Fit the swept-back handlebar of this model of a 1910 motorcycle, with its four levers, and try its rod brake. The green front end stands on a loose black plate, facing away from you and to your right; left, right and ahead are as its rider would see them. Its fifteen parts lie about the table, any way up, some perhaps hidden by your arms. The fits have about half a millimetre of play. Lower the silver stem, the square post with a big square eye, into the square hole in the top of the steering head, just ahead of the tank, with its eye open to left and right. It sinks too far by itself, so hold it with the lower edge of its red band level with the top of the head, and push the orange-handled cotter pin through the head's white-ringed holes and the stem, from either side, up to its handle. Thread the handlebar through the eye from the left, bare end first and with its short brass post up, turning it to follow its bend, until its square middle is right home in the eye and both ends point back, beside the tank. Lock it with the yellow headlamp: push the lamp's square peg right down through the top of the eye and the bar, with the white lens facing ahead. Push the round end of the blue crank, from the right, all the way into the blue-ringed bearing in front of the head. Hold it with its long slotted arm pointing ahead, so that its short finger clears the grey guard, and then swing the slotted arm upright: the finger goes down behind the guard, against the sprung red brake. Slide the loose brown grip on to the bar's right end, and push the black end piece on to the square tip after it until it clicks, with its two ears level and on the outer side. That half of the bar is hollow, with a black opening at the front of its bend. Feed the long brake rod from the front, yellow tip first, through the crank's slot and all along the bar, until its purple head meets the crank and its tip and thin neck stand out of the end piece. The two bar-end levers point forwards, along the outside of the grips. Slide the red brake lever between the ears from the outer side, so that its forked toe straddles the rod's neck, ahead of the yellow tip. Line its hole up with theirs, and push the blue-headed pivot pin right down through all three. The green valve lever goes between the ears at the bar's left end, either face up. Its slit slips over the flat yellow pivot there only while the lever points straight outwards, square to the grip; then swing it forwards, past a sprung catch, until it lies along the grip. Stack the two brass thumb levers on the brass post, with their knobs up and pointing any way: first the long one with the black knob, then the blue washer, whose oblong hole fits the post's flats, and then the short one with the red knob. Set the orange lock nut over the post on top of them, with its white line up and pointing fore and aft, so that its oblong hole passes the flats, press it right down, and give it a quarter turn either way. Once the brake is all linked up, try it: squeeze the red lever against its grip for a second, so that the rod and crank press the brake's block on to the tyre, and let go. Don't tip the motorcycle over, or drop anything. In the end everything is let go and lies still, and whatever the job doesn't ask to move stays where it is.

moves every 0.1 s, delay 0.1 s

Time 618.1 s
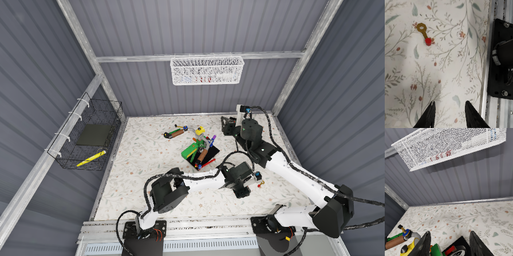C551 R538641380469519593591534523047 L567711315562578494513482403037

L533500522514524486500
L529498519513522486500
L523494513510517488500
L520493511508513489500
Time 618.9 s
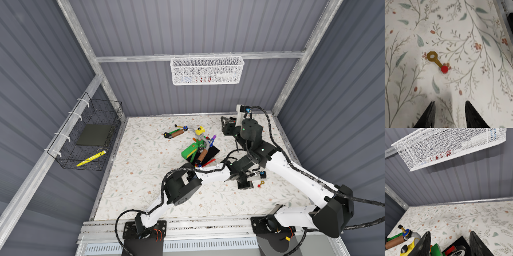C551 R538641380469519593591534523048 L576718325567573492489499401037

L513494502501506493500
L515494500501506493500
L515495500500505493500
L516495499500505494500
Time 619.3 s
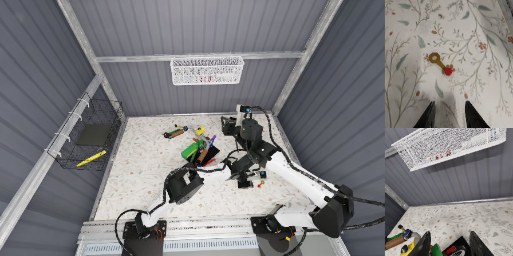C551 R538641380469519593591534523048 L577720326568573492488500401037

L515493499500505494500
L513491498500505494500
L510489497500505494500
L509489496500505494500
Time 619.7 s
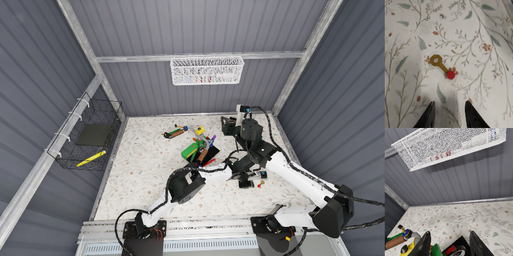C551 R538641380469519593591534523048 L579721327568573492488501401037

L509489496499505494500
L509489497499505494500
L508490497499504495500
L506493498500503496500
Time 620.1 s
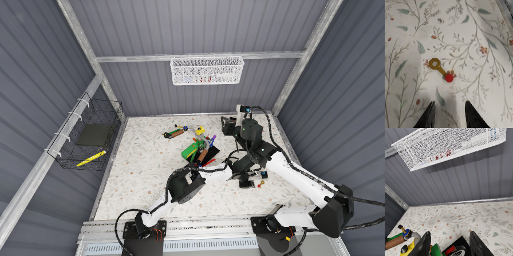C551 R538641380469519593591534523048 L580719326570570490485501401037

L503497499
hold
hold
hold
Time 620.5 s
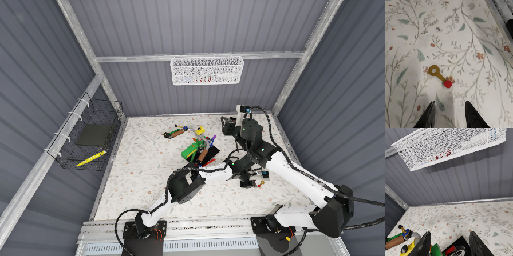C551 R538641380469519593591534523048 L581718326572569488483501401037

L499502501
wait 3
L503505501499499501500
L506509501498498502500
L510512501498498502500
L510513499498498502500
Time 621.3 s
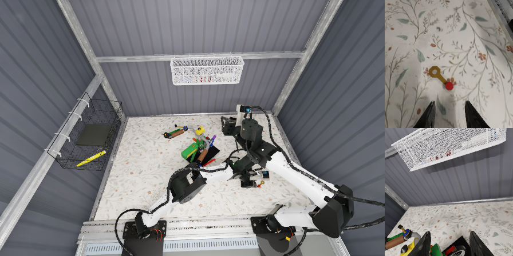C551 R538641380469519593591534523048 L583720327572569488483501401037

L506509499498498502500
L506507498498498502500
L506505497499498502500
L507505496
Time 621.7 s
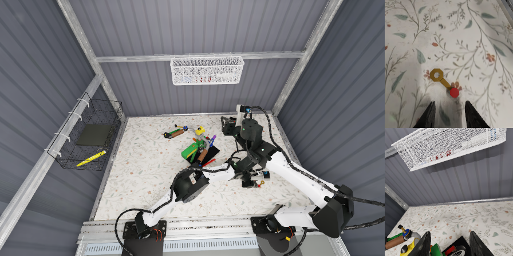C551 R538641380469519593591534523048 L586723328572569488483501401037

L505508495499498502500
L505509495499498503500
L503507497499497502500
L504505499499497502500
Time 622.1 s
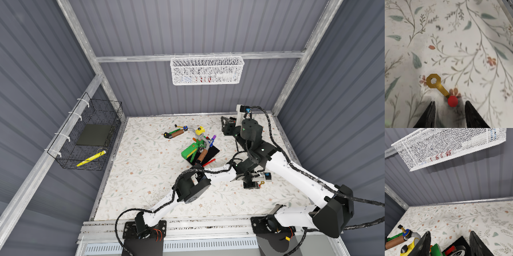C551 R538641380469519593591534523048 L588725326571569487482500402037

L503504499499497502500
L502503499500497502500
L500503499499498502500
L500502498499498502500
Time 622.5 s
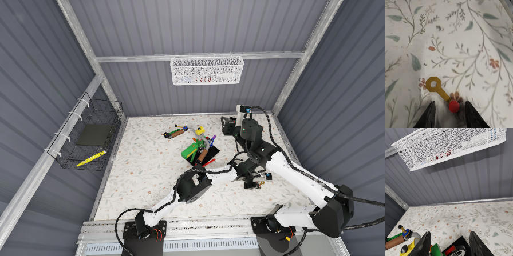C551 R538641380469519593591534523048 L588726326572569488483500401037

L500502499499498502500
L500502499499498502500
L499502499500498502500
L498502498
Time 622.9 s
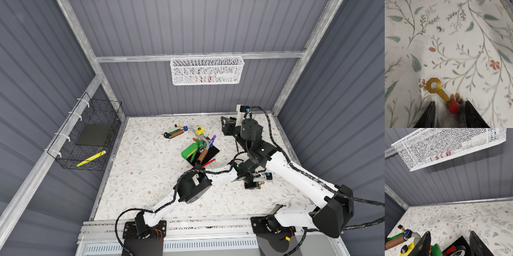C551 R538641380469519593591534523048 L589726326572569488484500401037

L498502499
L498502499
L498501499
L498502499
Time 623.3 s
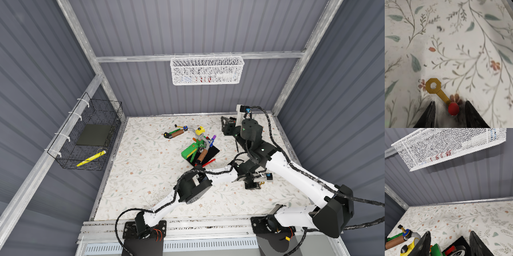C551 R538641380469519593591534523048 L589726326571569489485500401037

L498502499
L498501499
L497502499
L496503498
L496503498
L497503498
L496503498
L496503498
L496503498499500501463
L496503498499500502463
L497503498498500502485
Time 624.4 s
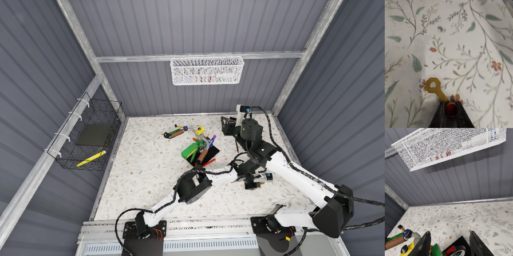C551 R538641380469519593591534523048 L589726326572569490485501401012

L497504498499500502490
L497504498499500502490
L497504498499500502490
L497504498
L497504498
L497503498
L497503498
L497504498
L498503498
L498503499
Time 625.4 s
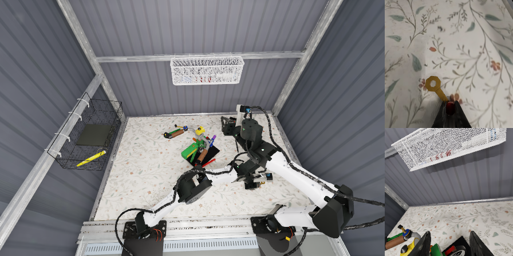C551 R538641380469519593591534523048 L589726326572569490485501401011

L498503499
L498503499
L498503499
L499503499
L499503499
L499503499
L499503500
L499503499
L499502500
L499502500
L499502500
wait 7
L498494500
L497486501499500502490
L496472504500499500490
L496459508502499497490
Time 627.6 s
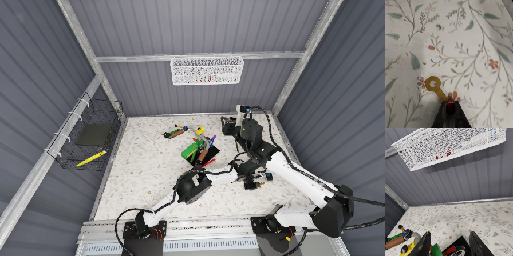C551 R538641380469519593591534523048 L587725325569571488485498401012

L488453501502499494490
L483446494503500491490
L483442486503500489490
L490438484502501486490
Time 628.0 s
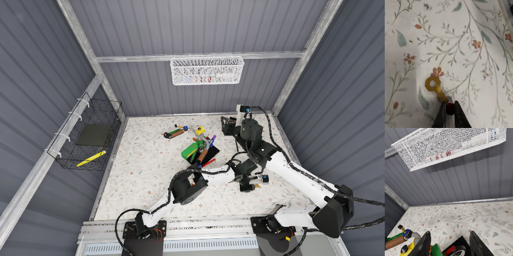C551 R538641380469519593591534523048 L575724319561577485486492401011

L497435484502501484490
L510435490503501481490
L512435487501501481490
L510437483497501483490
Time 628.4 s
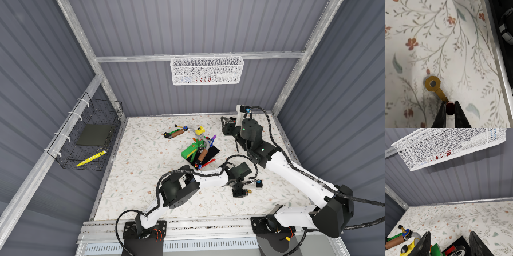C551 R538641380469519593591534523048 L566720311558579482487487402011

L504438477494501485490
L511440484496502484490
L511441481495501486490
L509445477493501488490
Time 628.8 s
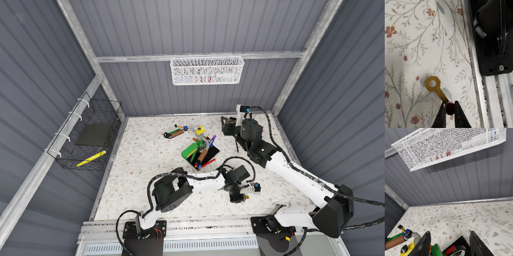C551 R538641380469519593591534523048 L560716303555580476489478403012

L504448471491501491490
L501446468491500493490
L500445469492499494490
L498447471492498495490
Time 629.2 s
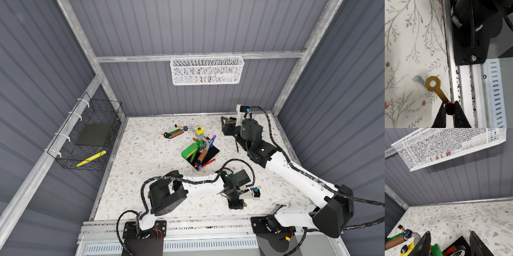C551 R538641380469519593591534523048 L553711292547582467493467406012

L496447471493497495490
L494448472494496496490
L494449473495496496490
L491442473496495496490
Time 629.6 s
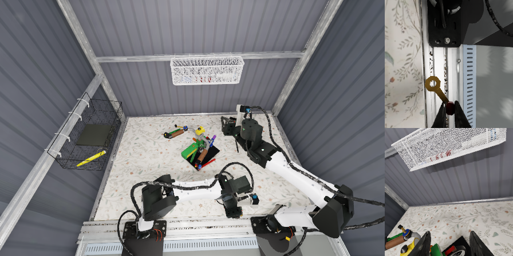C551 R538641380469519593591534523048 L545705281538584462500459409012

L487436472496493495490
L490424486498490489490
L494415500501487483490
L503413523503483477490
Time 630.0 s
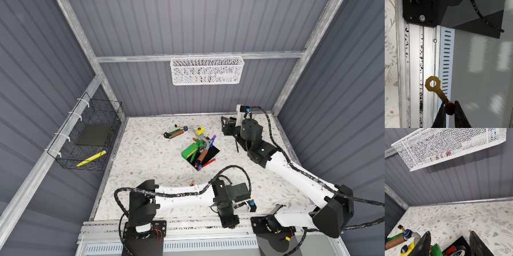C551 R538641380469519593591534523048 L536691272536585461509456411012

L512432525504487478490
L518431536505485476490
L520427542507484473490
L521432536507488474490
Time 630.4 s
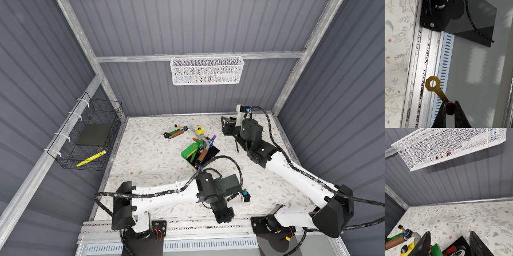C551 R538641380469519593591534523048 L533680279545583469520456412011

L518422541510486470490
L519433529509491473490
L514427539511487472490
L517434531511491474490
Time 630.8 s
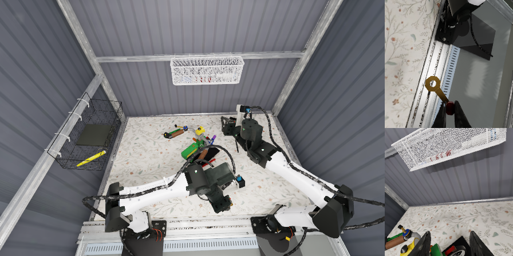C551 R538641380469519593591534523048 L532672286555580478527458414011

L513424541513487472490
L514431532512491474490
L508425541515487473490
L510433531514490475490
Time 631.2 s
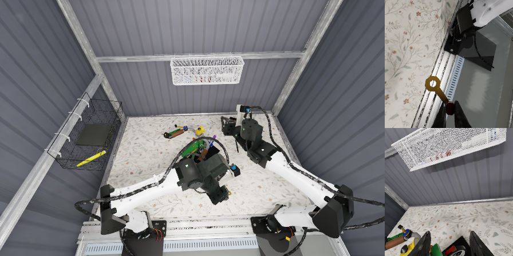C551 R538641380469519593591534523048 L530665294562577488534460415011

L505426539516486474490
L508432532515490475490
L503425541517486474490
L506431532516490476490
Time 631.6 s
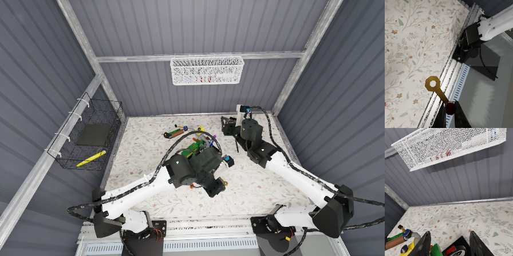C551 R538641380469519593591534523048 L527660302566575500542464417011

L501424539518486474490
L505429531516490476490
L497423538519486474490
L502428530518490476490
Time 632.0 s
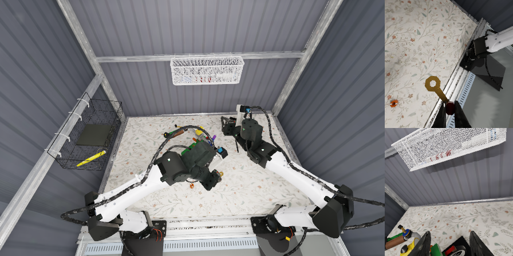C551 R538641380469519593591534523048 L524654309568572512549467420011

L494421537520486475490
L500426530518489476490
L504431525517492477490
L497427529519489476490
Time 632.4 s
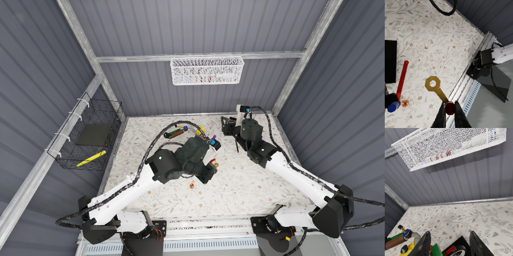C551 R538641380469519593591534523048 L520650314568569523557470423011

L499430526518491477490
L501431523518493477490
L496423529520490476490
L499426527519491477490
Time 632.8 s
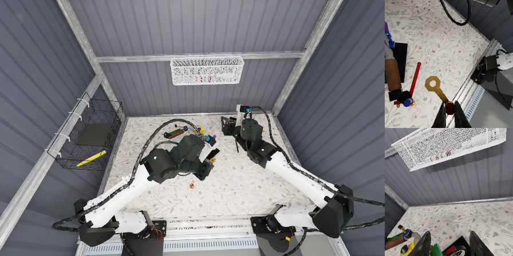C551 R538641380469519593591534523048 L517648318567568530561472426011

L501428524519493477490
L497429528520491479490
L499432525519493479490
L493429536521489480490
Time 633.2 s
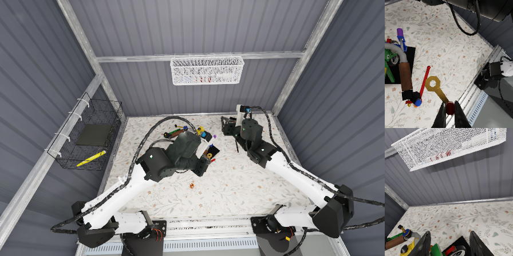C551 R538641380469519593591534523048 L514645323565566538567474431011

L498432529520492480490
L497431529521491481490
L498438536521490484490
L496443547521488487490
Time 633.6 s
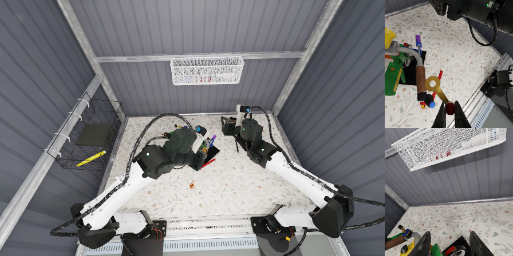C551 R538641380469519593591534523048 L511643328562564545572476435011

L495449555520487489490
L496457557519488492490
L496461556519489494490
L496460555520490495490
